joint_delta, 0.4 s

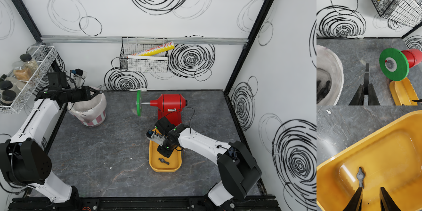R joints 39 88 57 -43 -4 -20, 241 -93 93, 17 22 -96, 86 -51 4, 27. L joints 5 95 88 -34 36 -4, 455 244 289, 66 -54 -52, -32 -83 45, 8. Camera -133 -55 883, 64 -1 -76, -1 -100 1

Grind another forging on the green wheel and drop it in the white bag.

R518491451455508519501 L518586600417347513492
